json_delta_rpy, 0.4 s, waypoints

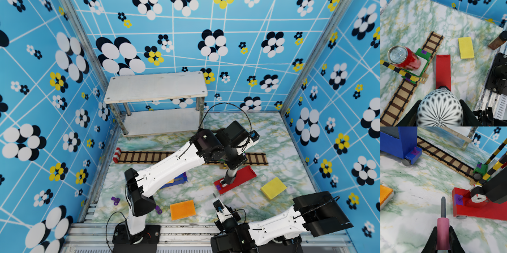R 105 -63 70, 86 26 -44, 41 -86 29, 16. L 220 -122 295, 27 -55 -79, -90 -43 0, 48. Camera -115 62 894, 64 1 -77, 0 -100 -1

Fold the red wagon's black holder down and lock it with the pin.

{"right": {"position": {"x": 0.0, "y": 0.1, "z": 0.1}, "grip": 0.09}, "left": {"position": {"x": 29.3, "y": -61.2, "z": -52.8}, "rotation": {"roll": 1.0, "pitch": 0.8, "yaw": 0.5}, "grip": 0.48}}
